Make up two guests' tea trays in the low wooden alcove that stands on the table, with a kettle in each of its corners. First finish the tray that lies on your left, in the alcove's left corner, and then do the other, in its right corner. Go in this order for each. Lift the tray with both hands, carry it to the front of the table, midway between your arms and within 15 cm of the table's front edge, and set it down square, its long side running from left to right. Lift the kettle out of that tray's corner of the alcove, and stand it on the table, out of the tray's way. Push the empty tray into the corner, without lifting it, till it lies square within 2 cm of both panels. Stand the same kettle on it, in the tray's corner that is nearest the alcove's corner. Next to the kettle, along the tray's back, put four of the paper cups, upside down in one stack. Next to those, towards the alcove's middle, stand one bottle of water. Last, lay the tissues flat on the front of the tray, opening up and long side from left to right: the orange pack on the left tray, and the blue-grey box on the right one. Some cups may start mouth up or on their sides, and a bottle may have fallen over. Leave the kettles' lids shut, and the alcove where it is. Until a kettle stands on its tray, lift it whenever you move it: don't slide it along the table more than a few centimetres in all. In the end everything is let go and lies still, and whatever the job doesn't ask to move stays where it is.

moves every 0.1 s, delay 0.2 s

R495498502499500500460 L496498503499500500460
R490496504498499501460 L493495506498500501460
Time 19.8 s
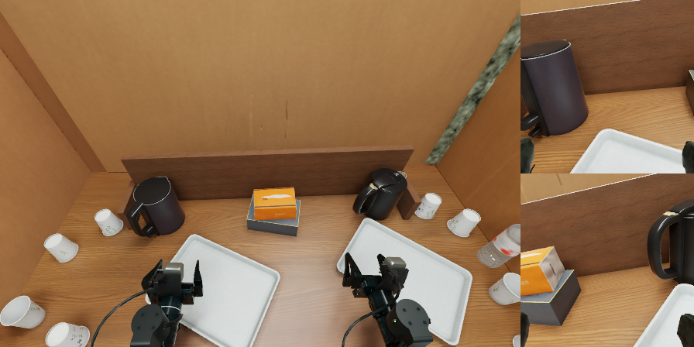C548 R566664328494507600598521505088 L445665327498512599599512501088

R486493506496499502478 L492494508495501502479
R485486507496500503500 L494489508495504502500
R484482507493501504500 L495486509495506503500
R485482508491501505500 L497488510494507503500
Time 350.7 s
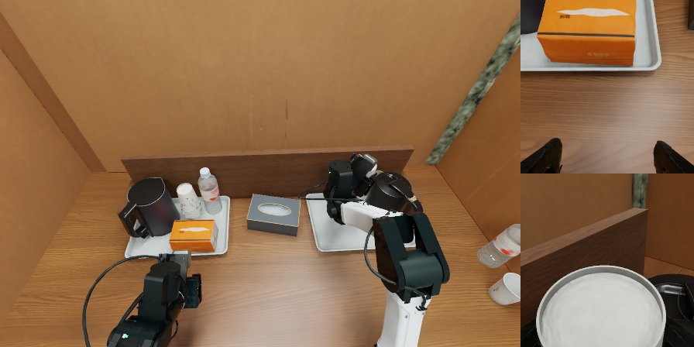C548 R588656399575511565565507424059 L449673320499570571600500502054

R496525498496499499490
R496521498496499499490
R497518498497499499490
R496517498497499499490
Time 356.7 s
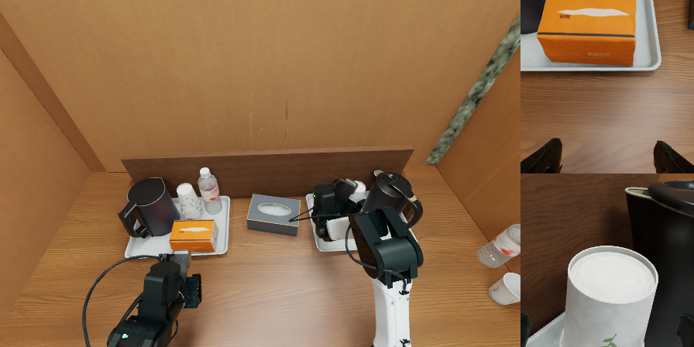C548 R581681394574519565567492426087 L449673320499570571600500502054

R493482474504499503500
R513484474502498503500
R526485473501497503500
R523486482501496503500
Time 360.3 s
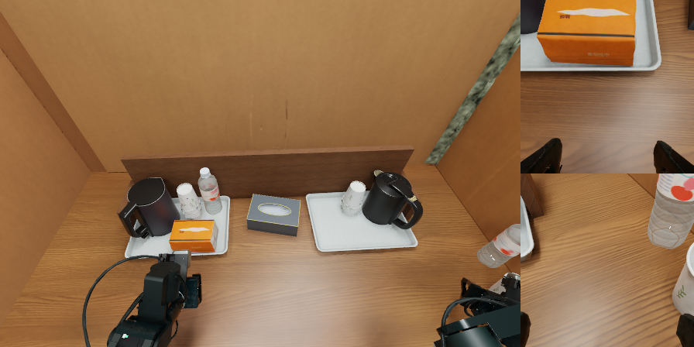C548 R649683310529549582593507463087 L449673320499570571600500502054

R530497480508490490500
R531497480508491489500
R532499480509492489500
R533500479509493490500
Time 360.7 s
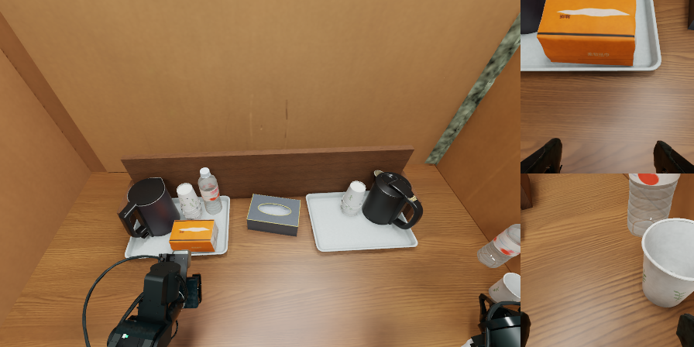C548 R657687303525546585594508467087 L449673320499570571600500502054

R533501481509493490500
R534501483508494490500
R528499496507494489500
R522498507506494490500
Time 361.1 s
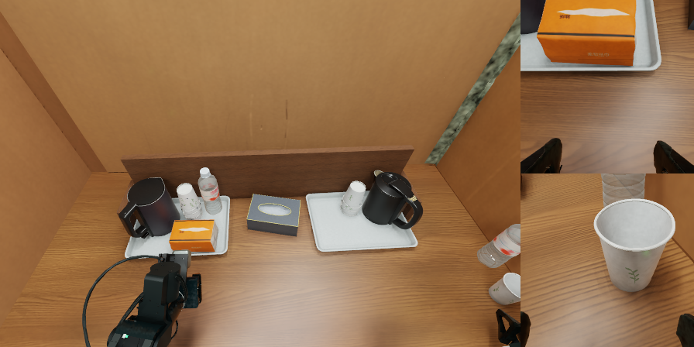C548 R667692295523542588595509471087 L449673320499570571600500502054

R511499514505496493500
R505500516505497496500
R498502517505497501500
R493506513505498505500
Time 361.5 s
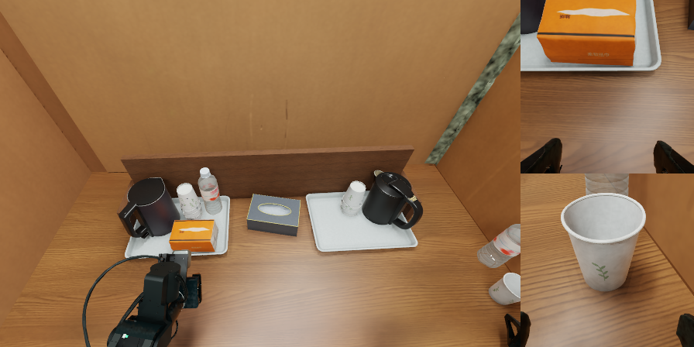C548 R674695296524539589597499474087 L449673320499570571600500502054

R495505511504499504500
R498501510504499502500
R500499511504499501500
R500499511504499501500
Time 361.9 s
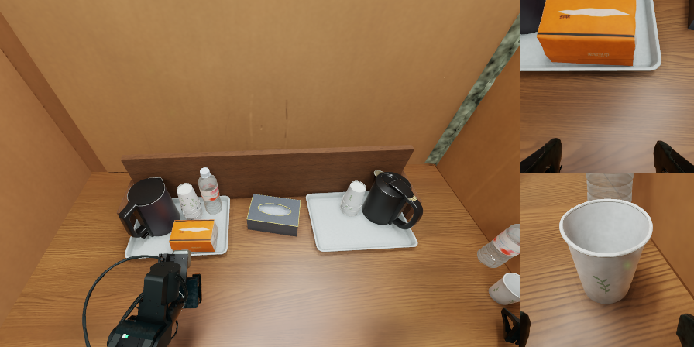C548 R674696299523538590597501475087 L449673320499570571600500502054

R500500510503500501500
R499501509503500502500
R497501506503499503500
R496501504503499503500
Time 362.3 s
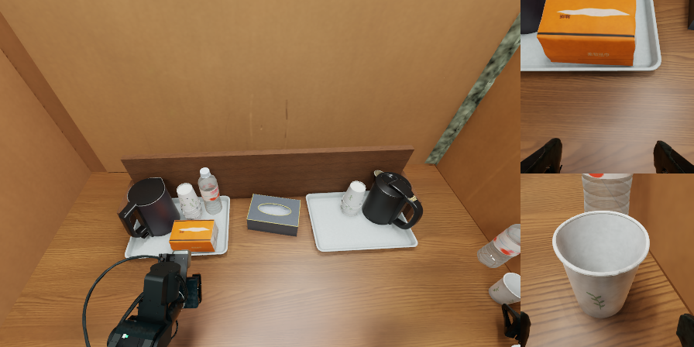C548 R675695301524537590597499475087 L449673320499570571600500502054

R497501503502499502500
R497501503502499502500
R497501503502499501500
R497501502
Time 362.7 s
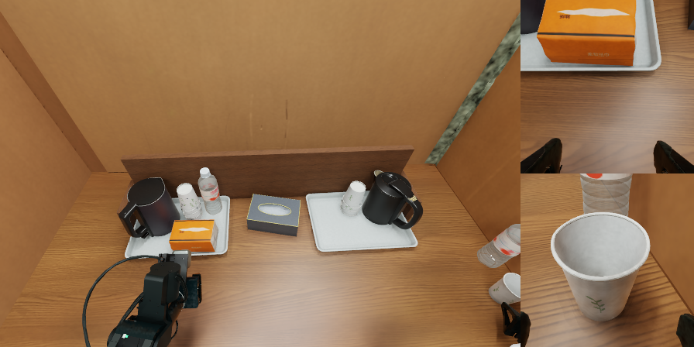C548 R676695302524537590597500474087 L449673320499570571600500502054

R497501502
R498500502
R499499501
R499499501
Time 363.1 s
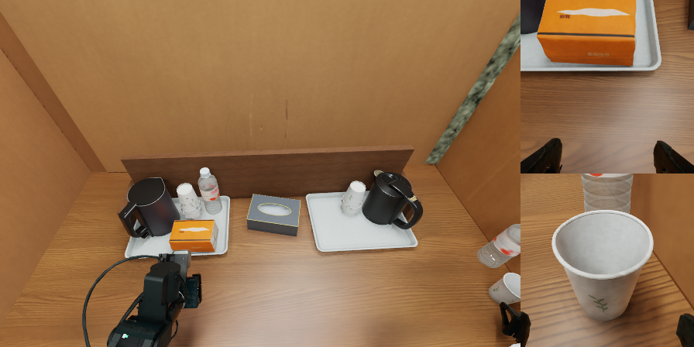C548 R675696302524537590597501474087 L449673320499570571600500502054

hold
hold
hold
hold
